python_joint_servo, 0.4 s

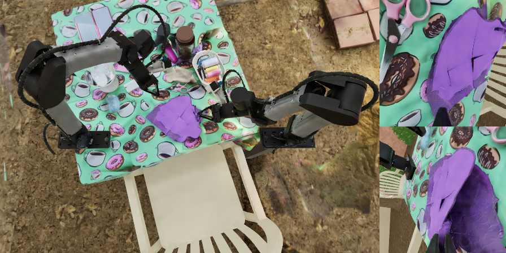R joints 66 91 15 50 -20 52, 87 -58 63, 2 91 -42, 46 -38 -80, 8. L joints -43 105 68 -54 36 13, 167 111 79, -41 -44 -80, -69 -43 58, 0. Camera -160 -15 879, 24 0 -97, -1 -100 0
right.servo_j([1.157, 1.592, 0.257, 0.870, -0.358, 0.908])
right.gripper.move(0.008)
left.servo_j([-0.742, 1.825, 1.194, -0.946, 0.636, 0.225])
left.gripper.move(0.000)

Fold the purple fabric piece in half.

right.servo_j([1.138, 1.657, 0.253, 0.974, -0.387, 0.905])
right.gripper.move(0.000)
left.servo_j([-0.718, 1.774, 1.247, -1.032, 0.640, 0.250])
